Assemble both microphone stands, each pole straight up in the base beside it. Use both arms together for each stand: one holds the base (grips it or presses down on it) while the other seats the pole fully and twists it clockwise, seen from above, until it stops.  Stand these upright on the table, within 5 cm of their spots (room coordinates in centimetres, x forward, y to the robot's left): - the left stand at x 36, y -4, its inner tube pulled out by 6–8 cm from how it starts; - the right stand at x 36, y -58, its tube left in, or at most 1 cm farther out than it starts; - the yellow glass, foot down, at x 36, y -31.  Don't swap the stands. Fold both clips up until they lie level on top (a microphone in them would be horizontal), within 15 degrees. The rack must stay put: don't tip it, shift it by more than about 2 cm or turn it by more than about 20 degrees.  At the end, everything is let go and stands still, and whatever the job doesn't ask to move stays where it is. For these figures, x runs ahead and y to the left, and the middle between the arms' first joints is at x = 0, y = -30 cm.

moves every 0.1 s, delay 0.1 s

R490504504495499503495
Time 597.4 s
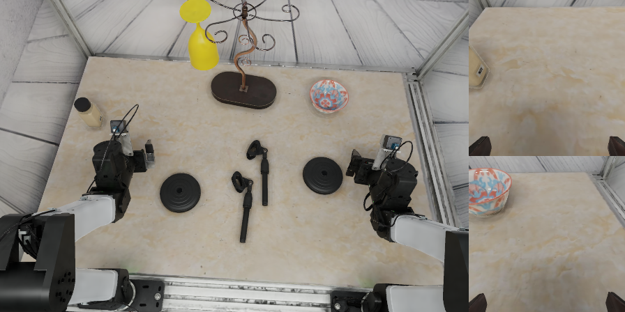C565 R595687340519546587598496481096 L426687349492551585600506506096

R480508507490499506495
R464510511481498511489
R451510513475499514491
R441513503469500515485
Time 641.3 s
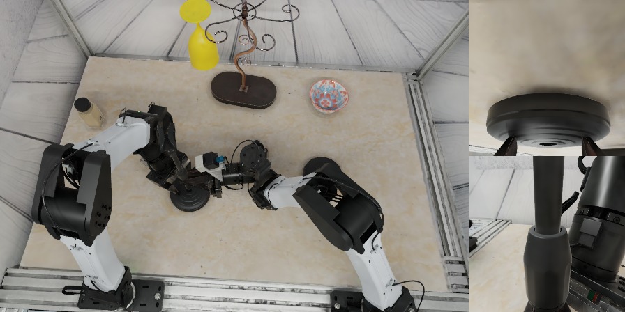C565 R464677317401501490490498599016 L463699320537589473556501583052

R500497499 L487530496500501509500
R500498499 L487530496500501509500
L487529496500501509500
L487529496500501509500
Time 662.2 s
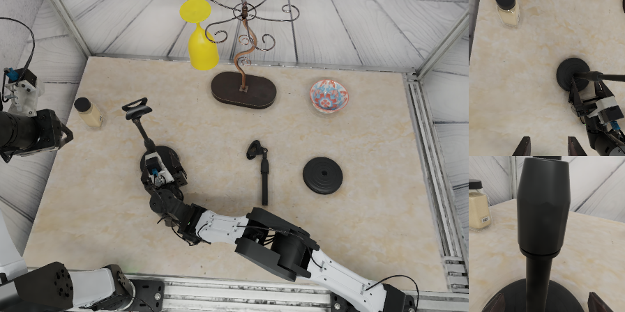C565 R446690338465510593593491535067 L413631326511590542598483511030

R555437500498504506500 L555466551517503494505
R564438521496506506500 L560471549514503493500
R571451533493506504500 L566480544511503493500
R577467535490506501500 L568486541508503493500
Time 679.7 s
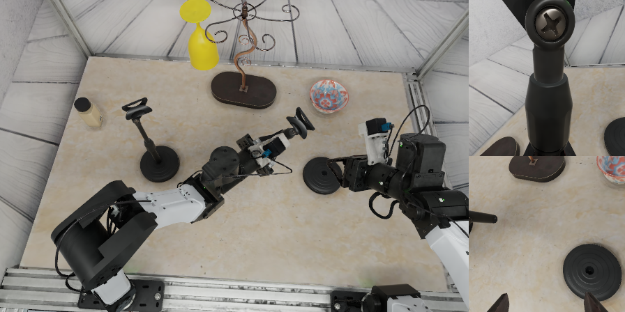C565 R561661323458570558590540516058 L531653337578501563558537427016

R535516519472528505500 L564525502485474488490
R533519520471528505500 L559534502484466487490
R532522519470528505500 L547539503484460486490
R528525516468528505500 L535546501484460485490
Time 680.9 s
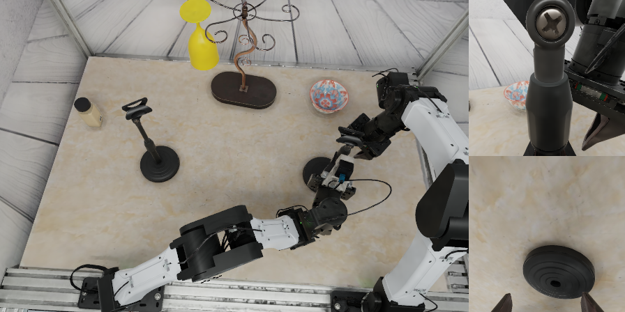C565 R576686342472596502563520425056 L565669331538497593593497462016

R482513470472514507500 L499522502498498504490
R487506475480509505500 L499522502498498504490
R492499482487506503500 L499523502499498505490
R495495486492503503500 L499523502499498505490
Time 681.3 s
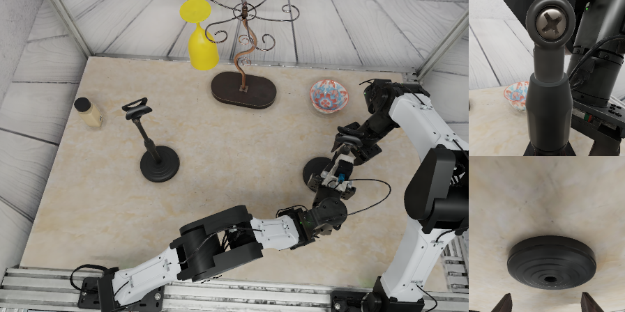C565 R573691337467593484553504415056 L565669331537497593593496462016

R496494489494502502500 L499523502499498505490
R496495489494501502500 L499524502498498505490
R497495489494501502500 L499524502498498505490
R497495489494501502500 L499525502498498506490
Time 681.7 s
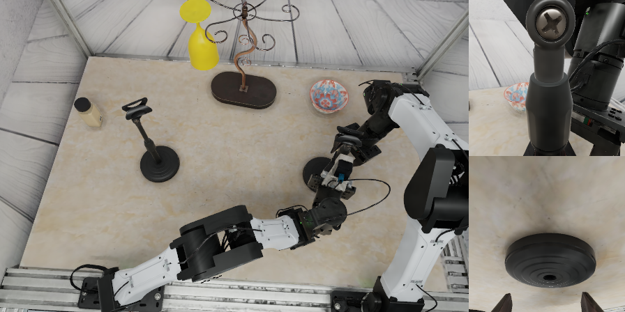C565 R572691336466592483551503414056 L565668331537496593593495463016

R497495490494501502500 L499524502498498506490
R497495490495501502500 L499524502498498506490
R497495490495501502500 L500524502498498506490
R497495490495501501500 L500524502498498506490
R498495490495501501500 L500524502498498506490
R498495490495500501500 L500524502498499506490
R498495490495500501500 L500524502498499506490
R498495490495500501500 L500524501498499506490
R498495490495500501500 L500524501498499506490
R498495490495500501500 L500524501498499506490
R498495490495500501500 L500524502498499506490
R498496491495500501500 L500524502498499506490
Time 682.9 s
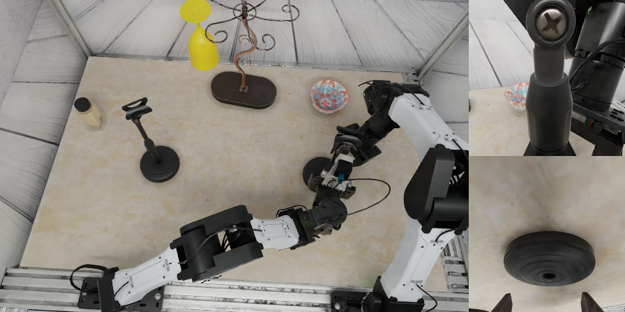C565 R572691336466592482551502414056 L565669331537496593593495463016

R498497493497500501500 L500521501498499505490
R498498496 L499516501499499504490
R498499497 L499512501499499503490
R499499497 L499512501499499503490
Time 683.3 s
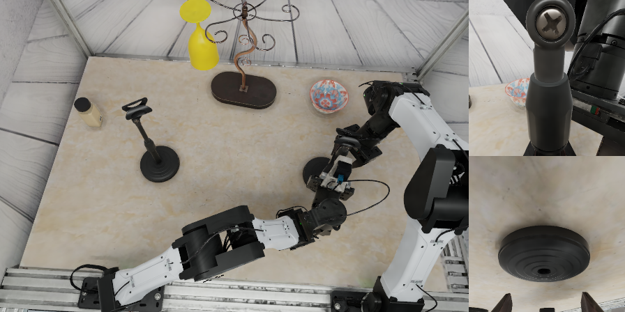C565 R572690334465592480551500414056 L565671331536498593593497464016

R499499497 L500512501499499503490
R499499498 L500512501499499503490
R495507499498500502500 L498517502
R490515500497500504500 L497522503499498502490
R487522501497500505500 L497522503
R485527503497500505500 L497519503
R488526503498501504500 L498512503
R491525501498501503500 L498507502
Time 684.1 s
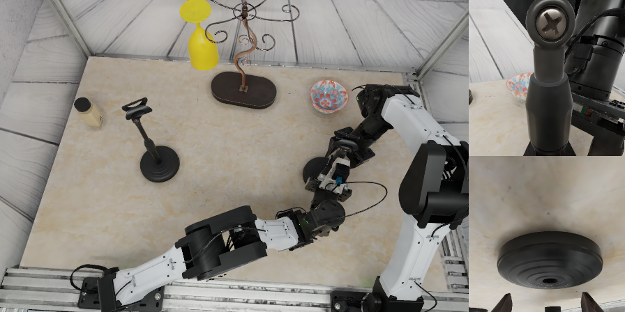C565 R568696335462590477552500415056 L565675331535499593593498464016

R499528499498501500500 L498506502
R505532499498500497500 L498505502
R510536498498499494500 L498506502
R513542498498498492500 L499506502
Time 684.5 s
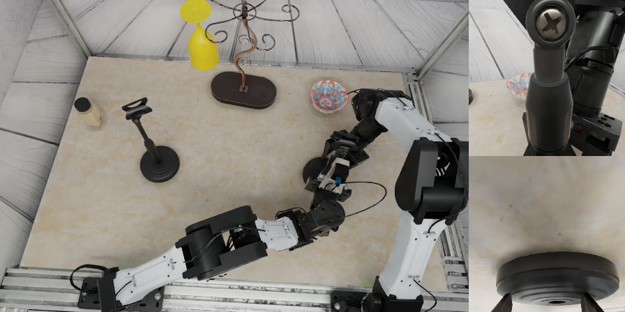C565 R568700335461589476551500414056 L564675331535499594594498465016

R513542498498498492500 L499506502
R512541497498498492500 L499506502
R512541497498498492500 L499506502
R512541497498498492500 L499506502
R512541497498498493500 L499506502
R512541497498498493500 L499504502
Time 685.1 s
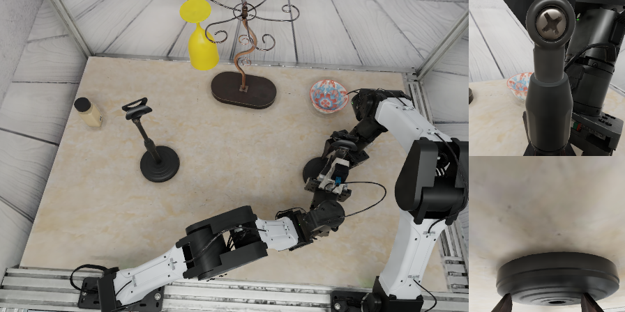C565 R568700335461589476551499414056 L564676331535499594594498465016

R512541497498497493500 L499502501
R512541497498498493500
R512541497498498493500
R512541496498498493500
R515545497498498491500 L500502500
R519549498498498489500 L500506500
R522554499498498487500 L499509500
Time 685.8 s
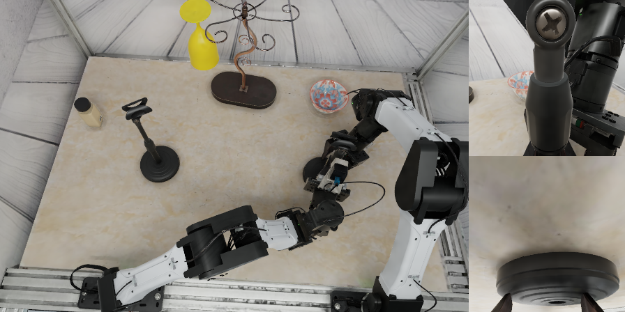C565 R568700335461589477551499414056 L564677332535499594594498465016

R525558499498498486500 L499511500
R527562500499497484500 L499510499
R530566501499497483500 L499510500
R530565501499496483500 L499510500
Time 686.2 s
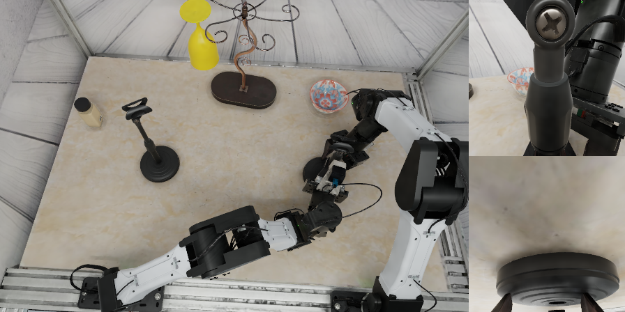C565 R568700335462589477549498413056 L564680332535499594594498465016

R530565500499496483500 L500510499
R530565500499495483500 L500507499
R530565500500495483500 L500507500
R530565500500495483500 L498508498499495503490
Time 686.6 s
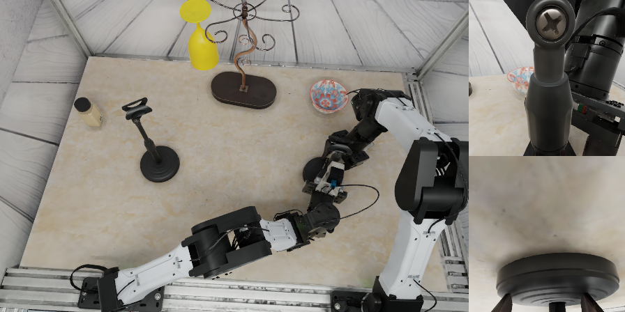C565 R568700335462589477548498413056 L564681332535498594594497465016

R530565501500495483500 L497510497498489505490
R530564502500495483500 L496514496497484507490
R530564502500495483500 L494518496497480510490
R530565501500495483500 L494522494497479511490
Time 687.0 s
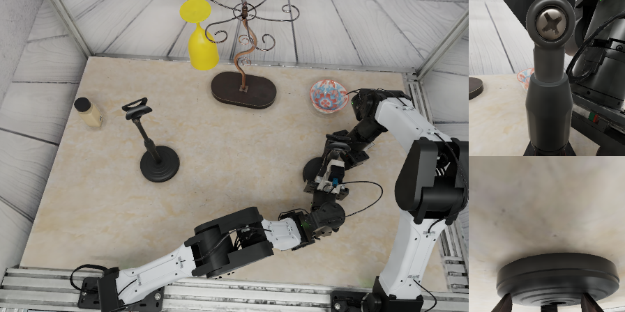C565 R568700335462589477548498412056 L563681333524498597597495476016

R530565500500495483500 L492525494497478513490
R530565500500495483500 L490528495497478514490
R530564501500495483500 L488530496496479515490
R530564502500494484500 L489530496496485515490
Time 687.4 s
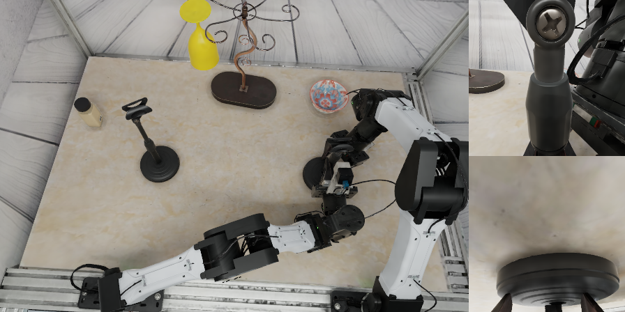C565 R568700335462589477548498412056 L563681333500499600600494500016

R530564502500494484500 L490530495496491516490
R530565500500494484500 L492530495497496516490
R529565500500494484500 L494530495497498515490
R529565500500494484500 L496530495497500515490
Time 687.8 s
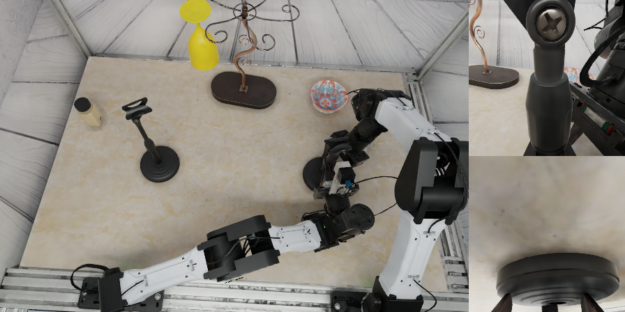C565 R568700335462589476548497412056 L561681332492500600600495508016

R529564501500494484500 L497529495497500515490
R530564501500494483500 L498529495497501515490
R529565501500494484500 L498529495497501515490
R530565500500494484500 L498529495497501515490
R530565500500494484500 L498529495497501515490
R529565500500494484500 L498529495497501515490
R529565501500494484500 L498529495497501515490
R529564501500494484500 L498529495497501515490
R530565501500494484500 L498529495497501515490
R529565500500494484500 L498529496497501514490
R529565500500494484500 L498528496497501514490
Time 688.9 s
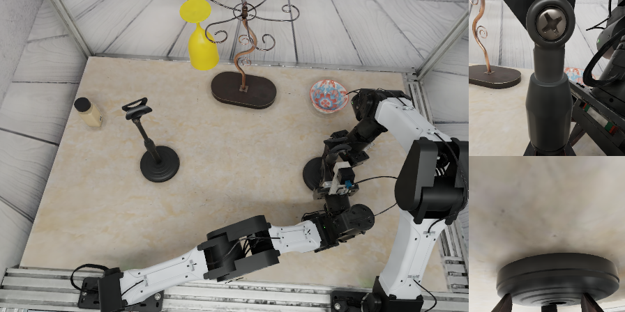C565 R568700335462589476548497412056 L561681332492500600600495508016

R529565500500494484500 L498527497497501513490
R530564501500494484500 L498527499497501513490
R530564501500494484500 L496526501497500513490
R529565501500494484500 L494525501498499513490
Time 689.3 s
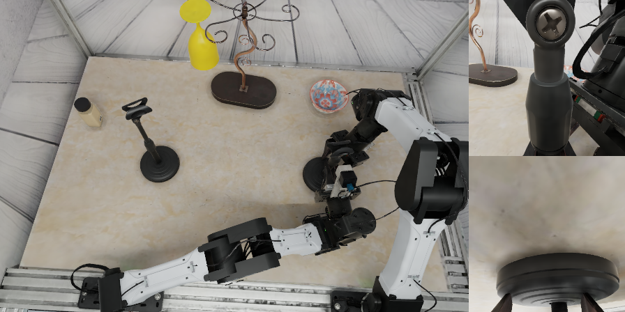C565 R568700335462589476548497412056 L563682331494500600600495506016

R529565500500494484500 L492522501498497513490
R529565500500494484500 L492522501498497513490
R530565500500494484500 L494526503499503513490
R530564501500494484500 L497529506500509513490
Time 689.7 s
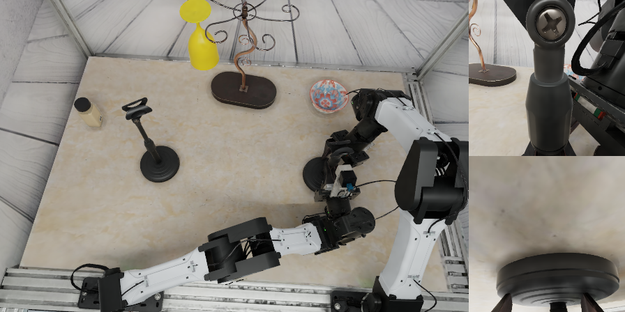C565 R568700335462589476548497412056 L563683331495500600600496505016

R529564501500494484500 L498532505500518514490
R529565501500494484500 L500534502499526516490
R529565500500494484500 L502536502497531517490
R529565500500494484500 L503539501496533517490
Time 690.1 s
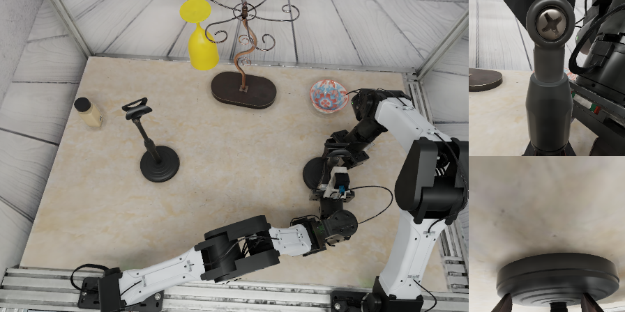C565 R568700335462589476548497412056 L563683331516496599598493483016

R529565501500494484500 L503540500496534517490
R530564501500494484500 L504542499495535517490
R530565501500494483500 L504542498495535516490
R529565500500494484500 L505542498494536516490
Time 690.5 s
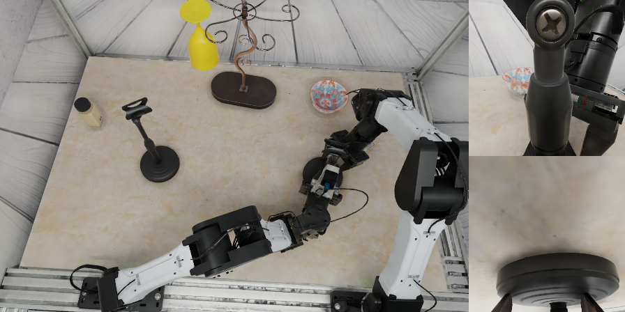C565 R568700335462589476548497412056 L563682331546494588588494453016

R530565500500494484500 L505542497494536516490
R530565501500494484500 L505542496493537515490
R530564501500494484500 L505542495492533515490
R529565500500494484500 L505542495492530515490
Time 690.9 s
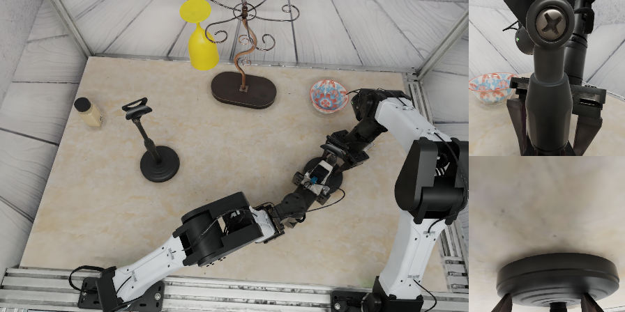C565 R568700335462589476548497412056 L563682331569492572572497431016

R529565500500494484500 L505542495491527515490
R529565500500494484500 L504542494491526515490
R529564501500494484500 L503542493490527514490
R529564501500494484500 L503542492489529514490
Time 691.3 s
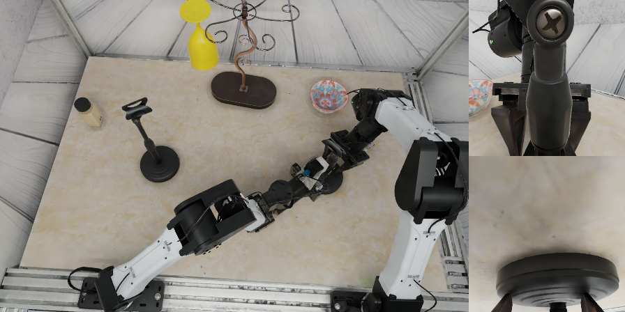C565 R568700336462590476548497412056 L564682331584491554554499416016

R529564501500494484500 L502542491489530514490
R529565500500494484500 L502542490489530514490
R529565500500494484500 L502542489489530513490
R529565500500494484500 L502541487489530512490
